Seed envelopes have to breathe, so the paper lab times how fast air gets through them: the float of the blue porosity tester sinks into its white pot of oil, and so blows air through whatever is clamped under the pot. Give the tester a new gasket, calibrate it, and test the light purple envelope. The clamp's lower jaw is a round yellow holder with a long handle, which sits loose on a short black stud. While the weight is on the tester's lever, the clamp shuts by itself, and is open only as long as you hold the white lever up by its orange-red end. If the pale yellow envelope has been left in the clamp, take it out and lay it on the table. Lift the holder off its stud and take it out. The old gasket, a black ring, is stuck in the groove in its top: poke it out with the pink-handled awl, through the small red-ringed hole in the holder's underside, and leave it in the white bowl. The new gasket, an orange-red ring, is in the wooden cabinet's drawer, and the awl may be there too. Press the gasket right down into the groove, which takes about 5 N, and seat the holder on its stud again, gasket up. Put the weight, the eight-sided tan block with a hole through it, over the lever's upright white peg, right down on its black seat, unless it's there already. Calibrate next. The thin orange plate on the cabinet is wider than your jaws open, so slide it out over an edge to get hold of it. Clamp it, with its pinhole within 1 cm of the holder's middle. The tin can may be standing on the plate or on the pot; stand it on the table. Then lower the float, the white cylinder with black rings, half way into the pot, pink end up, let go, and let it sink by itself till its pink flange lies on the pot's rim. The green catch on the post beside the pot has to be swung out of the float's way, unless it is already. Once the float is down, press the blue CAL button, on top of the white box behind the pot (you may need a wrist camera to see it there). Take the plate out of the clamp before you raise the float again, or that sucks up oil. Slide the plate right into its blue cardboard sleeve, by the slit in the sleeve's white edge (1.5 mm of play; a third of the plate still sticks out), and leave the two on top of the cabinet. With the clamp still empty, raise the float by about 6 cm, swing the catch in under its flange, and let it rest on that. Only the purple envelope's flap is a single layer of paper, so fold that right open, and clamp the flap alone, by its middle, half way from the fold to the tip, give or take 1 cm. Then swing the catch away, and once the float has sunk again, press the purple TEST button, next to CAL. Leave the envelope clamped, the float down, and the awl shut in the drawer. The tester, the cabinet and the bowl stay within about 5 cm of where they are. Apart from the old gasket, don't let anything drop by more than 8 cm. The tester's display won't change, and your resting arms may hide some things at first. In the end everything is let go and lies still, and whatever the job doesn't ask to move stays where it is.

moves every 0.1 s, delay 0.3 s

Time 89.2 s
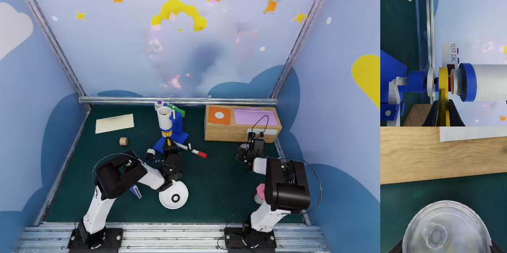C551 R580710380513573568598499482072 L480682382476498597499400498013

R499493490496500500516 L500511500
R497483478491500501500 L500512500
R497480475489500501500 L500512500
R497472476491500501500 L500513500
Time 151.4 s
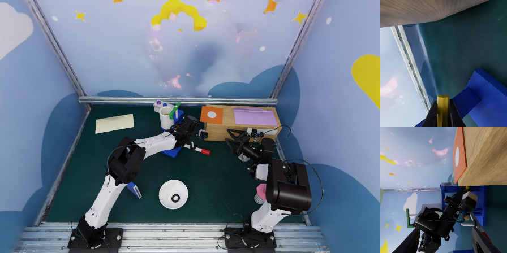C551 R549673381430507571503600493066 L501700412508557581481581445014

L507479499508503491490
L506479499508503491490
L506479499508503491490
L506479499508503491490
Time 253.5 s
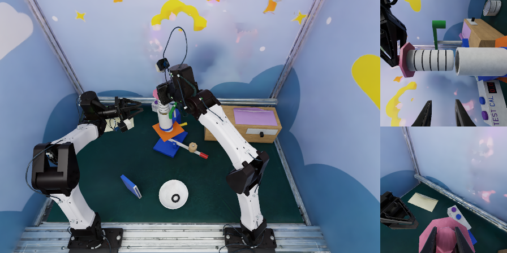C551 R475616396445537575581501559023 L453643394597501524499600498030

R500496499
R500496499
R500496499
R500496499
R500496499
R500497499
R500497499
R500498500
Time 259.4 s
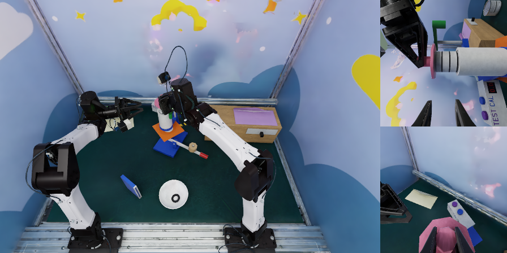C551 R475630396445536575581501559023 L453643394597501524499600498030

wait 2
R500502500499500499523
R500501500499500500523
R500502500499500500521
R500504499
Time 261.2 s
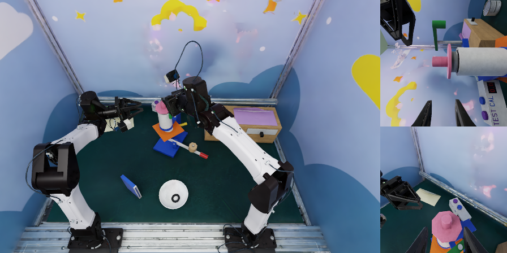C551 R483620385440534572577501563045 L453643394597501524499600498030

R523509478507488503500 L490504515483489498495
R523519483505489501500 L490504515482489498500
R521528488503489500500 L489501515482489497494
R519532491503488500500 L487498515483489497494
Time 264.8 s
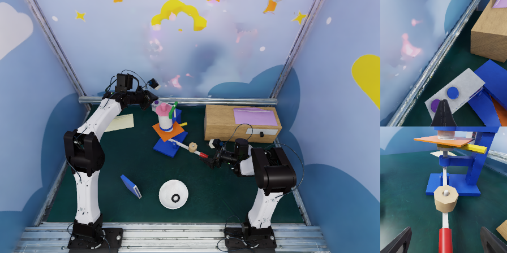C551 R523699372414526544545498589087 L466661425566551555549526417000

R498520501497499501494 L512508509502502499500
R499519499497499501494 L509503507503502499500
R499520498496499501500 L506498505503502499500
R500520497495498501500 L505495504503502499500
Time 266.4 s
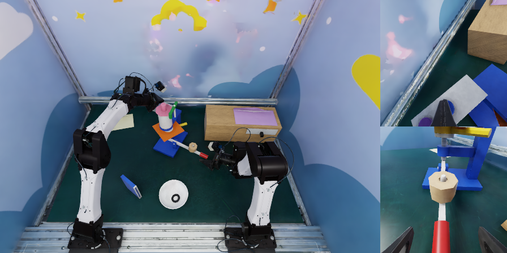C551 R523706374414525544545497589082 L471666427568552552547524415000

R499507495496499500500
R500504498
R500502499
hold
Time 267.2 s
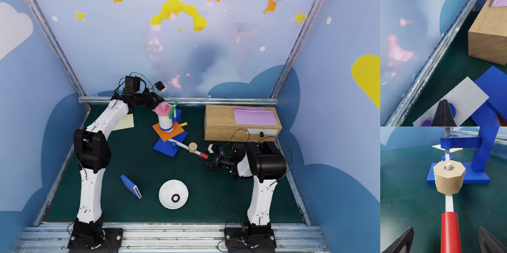C551 R523709372413528541544503590082 L472666427568551552546526415000

R500498502
R500498502
R500498502
R500498502
R500498501
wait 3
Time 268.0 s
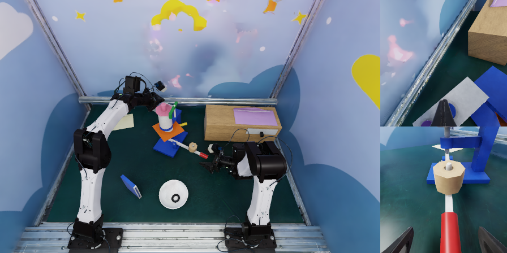C551 R523709372413528541543503590082 L472666427568551552546526415000

L499505499
L498509499499501500500
L498513498
L498517498
L497516498
L498511499
L498507500
L497508499
L497510498
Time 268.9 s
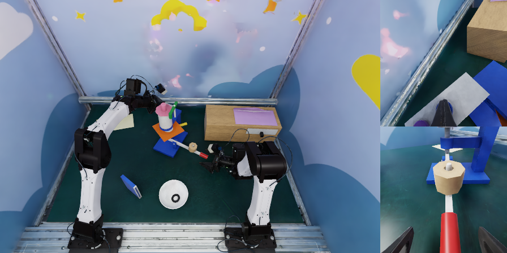C551 R523709372413528541543503590082 L472670427568552551546524414000

L496513497
L495513497
L495511497
L495509496
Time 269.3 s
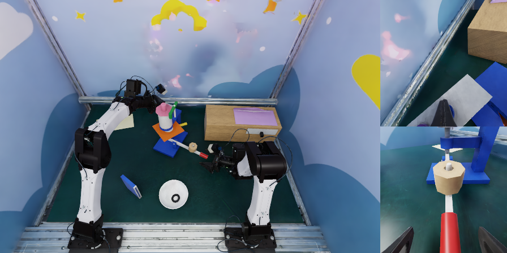C551 R523709372413528541543503590082 L472670427569550552545526415000

L495511495497500502500
L494511495497500502500
L494511495497500502500
L495510495496500501500
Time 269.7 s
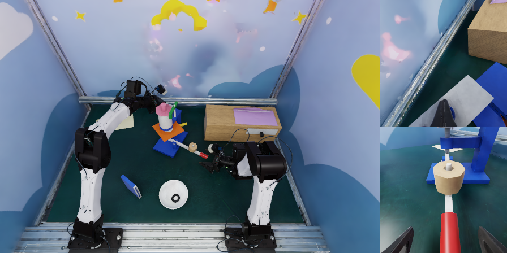C551 R523709372413528541543503590082 L473670428570549552545527415000

L497509495496500501500
L497509494496500501500
L497509495495500501500
L498508495496500501500
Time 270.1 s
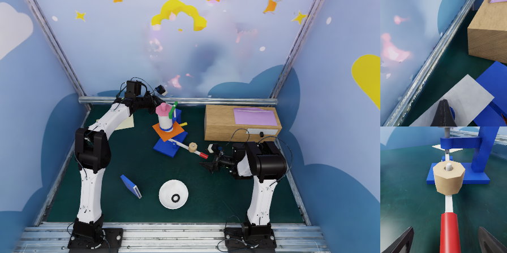C551 R523709372413528541543503590082 L473671428570548552544528415000

L498508496496500501500
L498508497496500501500
L498508497496500501500
L499508498496499501500
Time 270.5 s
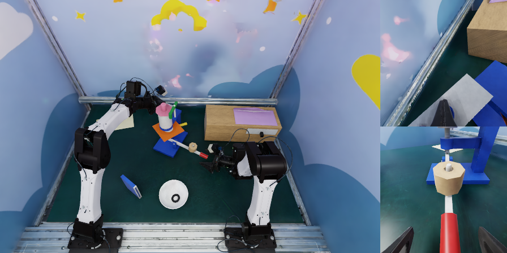C551 R523709372413528541543503590082 L473671427570548552544528415000

L499507498497499501500
L499507499497499501500
L499507499
L499507499
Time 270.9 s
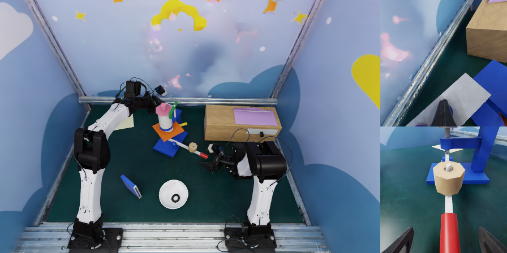C551 R523709372413528541543503590082 L472671427571549552544528414000

L499507500
L499507500
L499506500
L499506500
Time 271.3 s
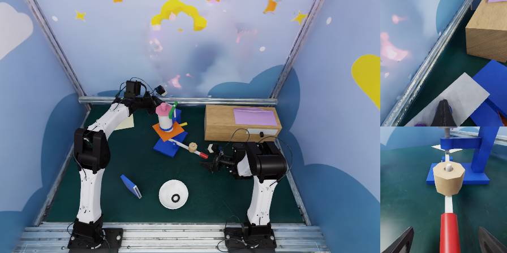C551 R523709372413528541543503590082 L472671427570549551544527414000

L499506500
L499507500
L499506500
L499508500
L499510500
L499512500
L499514500
L499514500
L499514500
L499514500
L499514500
L499514500
L499514500
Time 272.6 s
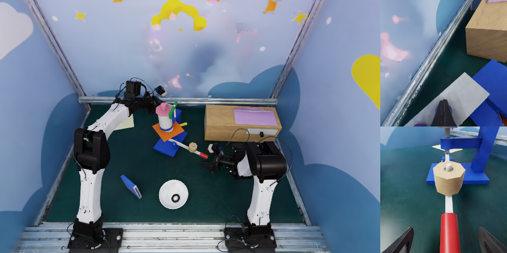C551 R523709372413528541543503590082 L472671427571549552544527414000

L499514500
L499514500
L499514500
L499514500
L499514500
L499514500
L499514500
L496492497499500501500
L492470493501501501500
L489460491507502502514
L487451493516504502506
L488441497525506501505
L489430503532507500500
L496425508533507497507
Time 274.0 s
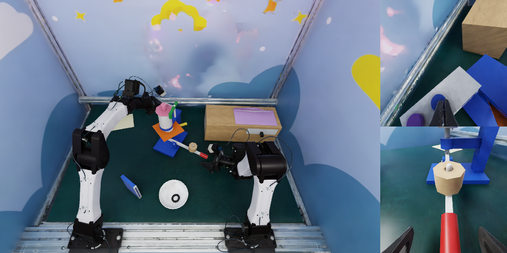C551 R523709372413528541543503590082 L470671423569554547542523412006

L503422510532506495506
L508424511530506494500
L509429512528505494500
L500430505534507496500
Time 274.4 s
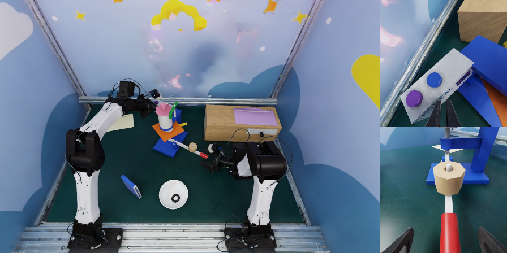C551 R523709372413528541543503590082 L464672420567557547539526412009

L491429498541510497500
L482430493545511499507
L477431496548512501507
L478433498550512502511
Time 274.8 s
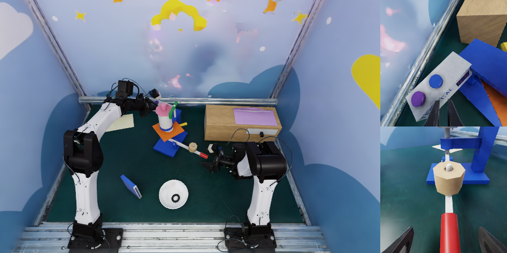C551 R523709372413528541543503590082 L463669418569555548536532412011

L479435497551513503508
L483440497551512504509
L485443497551511504505
L492450498549511504505
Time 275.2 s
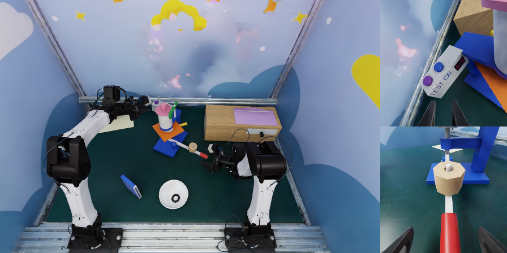C551 R523709372413528541543503590082 L455665413571546553529549418021

L498456499548511504500
L502468501545510504500
L504478502542510504500
L504478502542510505500
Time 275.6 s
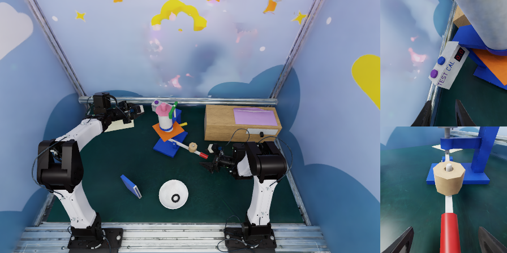C551 R523709372413528541543503590082 L447666410574534557520571433031

L503478502542509505500
L502482501541509505500
L502485499540509505500
L502485499540509505506
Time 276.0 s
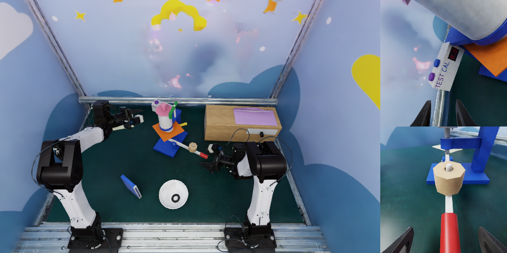C551 R523709372413528541543503590082 L448670408578525557511585448032

L502485497541509505506
L502486496540509505505
L501488495539508505500
L509493494533509503500
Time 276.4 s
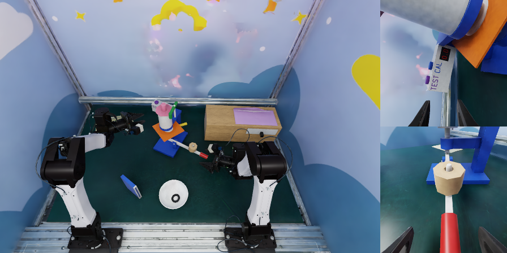C551 R523709372413528541543503590082 L448676406581517556505594465036

L517498493528509502500
L526496491523510501500
L532492490520510500500
L535483489519510500500
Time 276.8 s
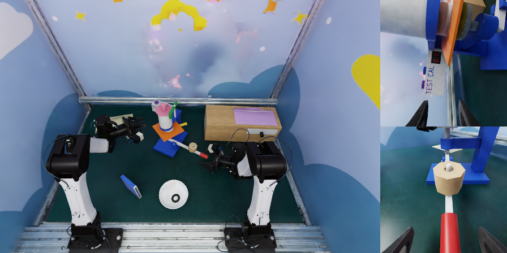C551 R523709372413528541543503590082 L448683405585510552500598481039

L531479490518509499500
L521478493517507499500
L517479495516505499500
L518479494516506499500
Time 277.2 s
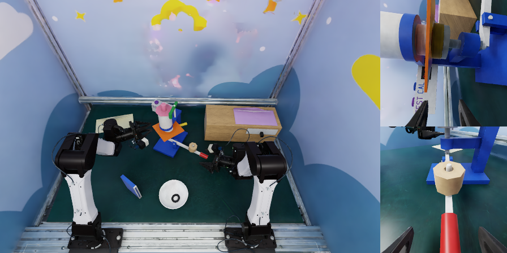C551 R523709372413528541543503590082 L456688402588509546498599485039

L519479493515506498500
L522479492515507498495
L522479492515507498495
L523479492515507498500
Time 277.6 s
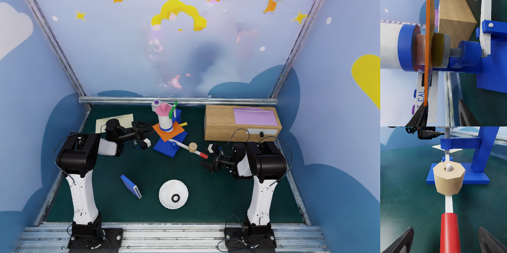C551 R523709372413528541543503590082 L459687401590508543497599487039

L521481492514507498500
L516481494514506498500
L509481496513505498500
L508481496513504498500
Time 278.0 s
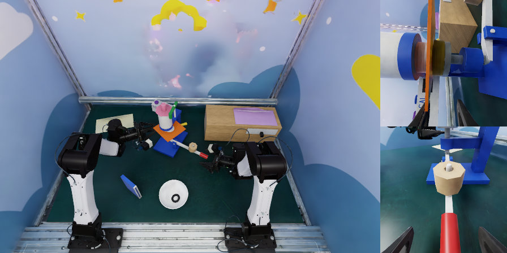C551 R523709372413528541543503590082 L462687400590508542497599488035

L508481496513504498500
L508481496513504498500
L508481496513505498500
L508481496513504498500
L508481496513504498500
L508481496513504498500
L508482496512504498500
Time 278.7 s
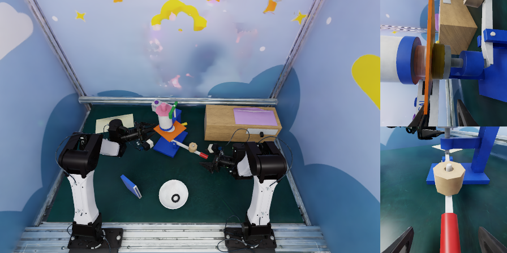C551 R523709372413528541543503590082 L463687400591508541497599489034

L507483497511504498500
L506484497509503499500
L505484498508503499500
L505485498508503499500
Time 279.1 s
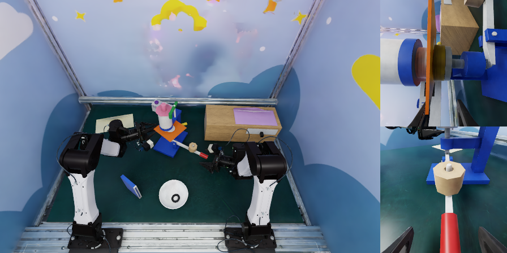C551 R523709372413528541543503590082 L463686400591506541497600492034

L497489505505498499500
L487495511501494500500
L487497511500493500500
L489497510500494500500
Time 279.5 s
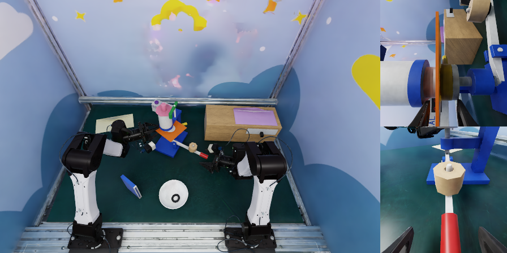C551 R523709372413528541543503590082 L469683396595502533498600500034

L491497509500494500500
L496498506499496500500
L499500502
hold
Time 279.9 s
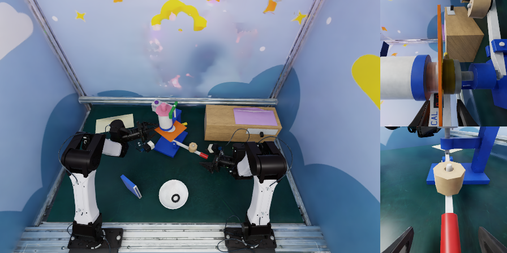C551 R523709372413528541543503590082 L467683397594501534498600501034

hold
L501502499
L501503499
L501503498
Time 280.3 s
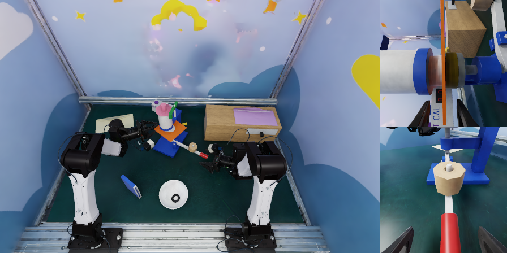C551 R523709372413528541543503590082 L466682399593501537498600502034

L500502499
L500502499
hold
hold
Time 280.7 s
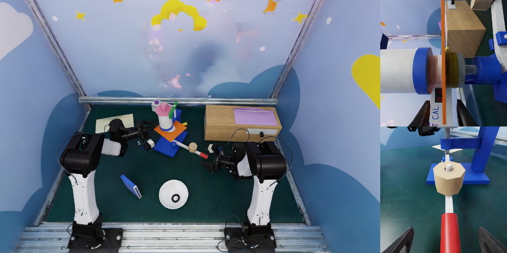C551 R523709372413528541543503590082 L466682399593501538498600500034

R501500502500501501460 L501501496
R502499503501501502460 L502501493
R502499503501501502477 L502501493
R502501502 L502500493
R502504500 L503499492
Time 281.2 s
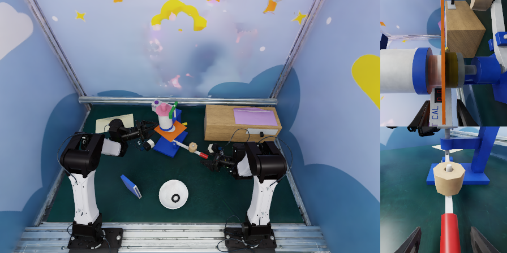C551 R523709372413527541543502590053 L466682399593502538498600500034

R502505499497501501500 L503499493
R502506499497500501500 L504498494
R502506499497500501500 L503498497
R501506499497500500500 L503499498
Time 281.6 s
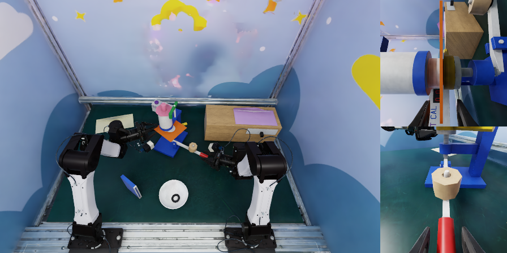C551 R523707373413525542544500590041 L465683397592502538498600498034

R500505499 L502499498
R500503500 L502499498
R500503500 L502499498
R500502500 L502499499
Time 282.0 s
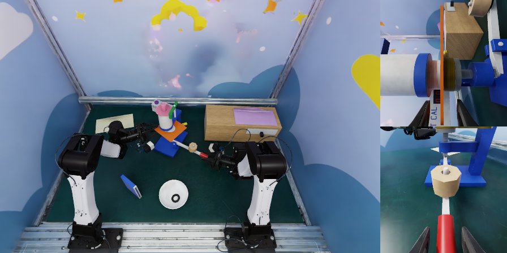C551 R523708373413525542544501590041 L466683396592502538498600499034

hold
hold
hold
R500498502
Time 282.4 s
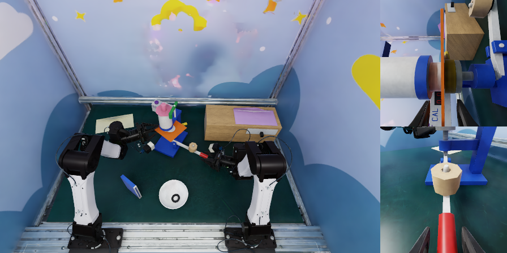C551 R523709372413526542544503590041 L466682396593502538498600500034

R500498501
hold
hold
hold
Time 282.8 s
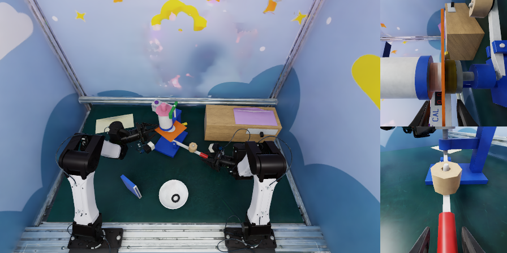C551 R523709372413527542544503590041 L466682396593502538498600500034

R500499501501500500471 L500501500500500500466
R500499501501500500471 L500501500500500500466
R500499501501500500485 L500501500500500500487
R500499500501500500492
R500499500501500500492
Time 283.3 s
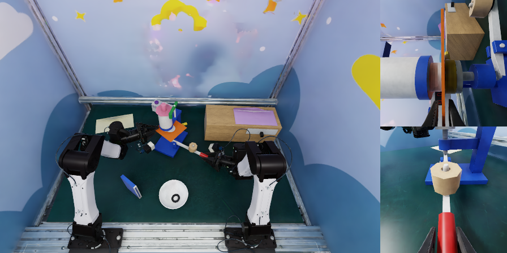C551 R523709372413527542544503590023 L466682396593502538498600500008

R500499500501500500492
R500489494502500503490
R500479489502500507490
R500473488503500508490
R501467489504499510490
R500462493505498511490
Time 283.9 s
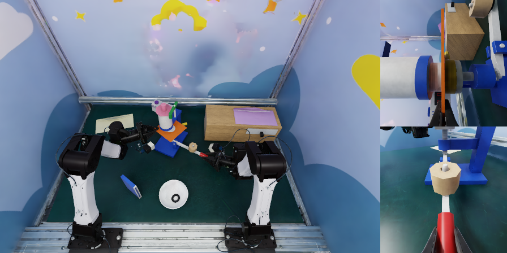C551 R523709373413527542544503590020 L466682396593502538498600500003

R499459496504497512490
R497460497503496512490
R495459498503495512490 L500502500
R496462501504496511490 L500502500
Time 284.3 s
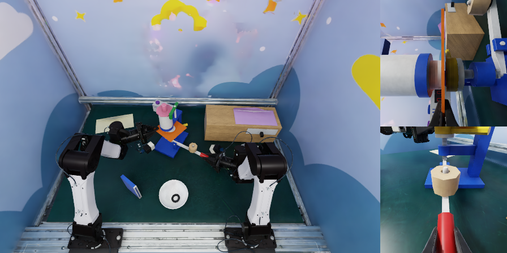C551 R523707371414524545547501588020 L466682396593502538498600500003

R498464503504496510490 L500503500
R498466503504497509490 L500503500
R497468503504497508490 L500503500
R497469503504497508490 L492503504500498500498
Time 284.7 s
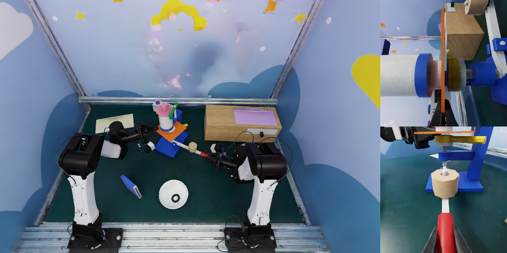C551 R524704371413520546547503588020 L466682396593502538498600500003

R497470503504497507490 L485503507500497500498
R497470503504497507490 L472503512500493500498
R497471503504497507490 L461503516500491500498
R497472503505497506490 L453503518500489500498
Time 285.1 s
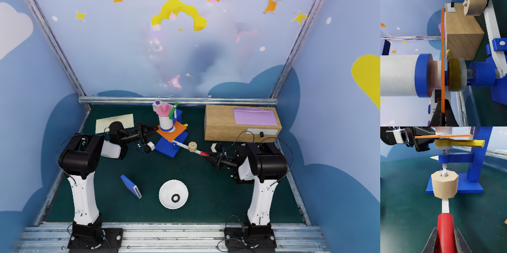C551 R524703371413519545547504588020 L466682396593502538498600500003

R498475503505497505490 L453503516500489500498
R498480503506497503490 L462503512499491500498
R498485502506497502490 L463503510499491500498
R497490501506498501490 L462503509499491500498
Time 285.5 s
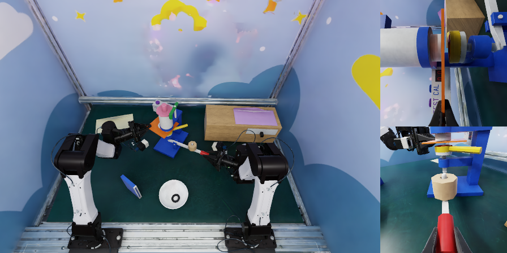C551 R524701371412516545547507588020 L455682400588501547498600500003

R498494500506498500490 L460503509499491500498
R499496500506499499490 L470502507499493500498
R499498499505499498490 L475502505499494500498
R499499499505499498490 L479502504499495500498
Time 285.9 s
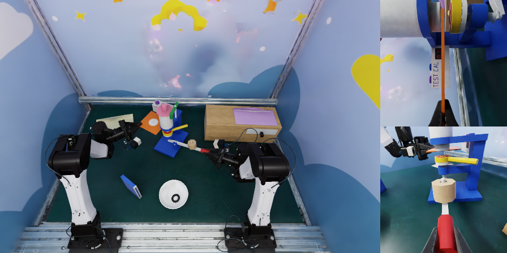C551 R524697372411513545546508588020 L442682404583501556498600500003

R499500499504499498490 L480502504499496500498
R499500499504499498490 L480502504499496500498
R499500499504499498490 L481502504499496500498
R499500499504499498490 L485502504499497500498
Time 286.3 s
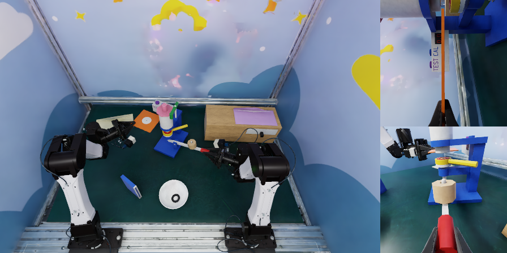C551 R524696372411512545546508589020 L435682405579501561498600500003

R499500499503499498490 L487502503499497500498
L487502504499497499498
L487502504499497499498
L487502504499497499498
